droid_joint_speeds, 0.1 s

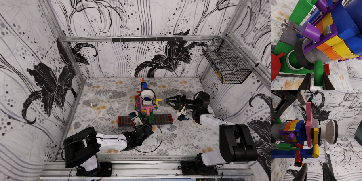R joints 2 85 37 49 -77 -89, 314 -136 260, 20 98 1, -1 -1 100, 28. L joints -66 90 37 21 -42 -72, 261 -6 142, 87 -32 -36, 2 -72 69, 20. Camera -129 58 897, 64 0 -77, -1 -100 -1

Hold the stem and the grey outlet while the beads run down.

[0.00, 0.00, 0.00, 0.00, 0.00, 0.00, 0.68, 0.01, 0.01, 0.00, 0.01, 0.01, 0.00, 0.68]
